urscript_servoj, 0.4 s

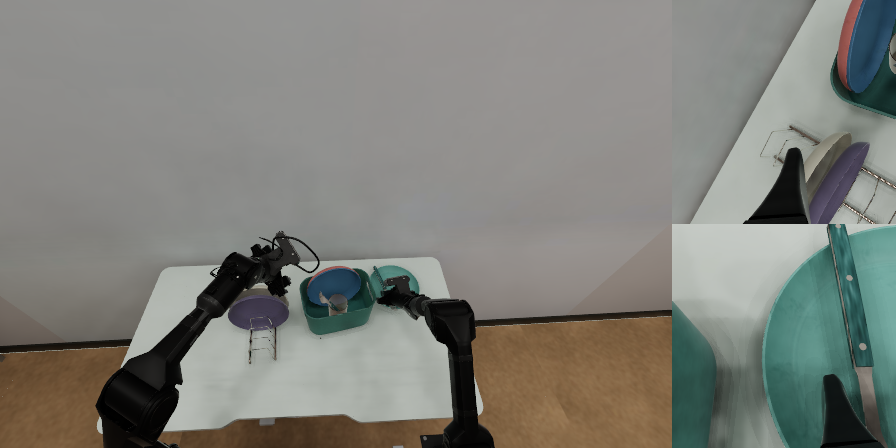R joints 0 139 -75 -36 -19 31, 529 -246 35, 67 20 -71, 22 -97 -7, 34. L joints -28 92 -88 9 50 31, 409 118 372, 58 -22 -78, -75 -52 -41, 68. Camera -90 2 1056, 70 -5 -72, -5 -100 2
servoj([-0.0001, 2.4276, -1.3136, -0.6362, -0.3276, 0.5392]) # right
rq_move(168) # right
servoj([-0.4830, 1.6067, -1.5314, 0.1643, 0.8757, 0.5361]) # left
rq_move(80) # left

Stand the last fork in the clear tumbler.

servoj([0.0001, 2.4276, -1.3172, -0.6313, -0.3278, 0.5350]) # right
rq_move(179) # right
rq_move(77) # left
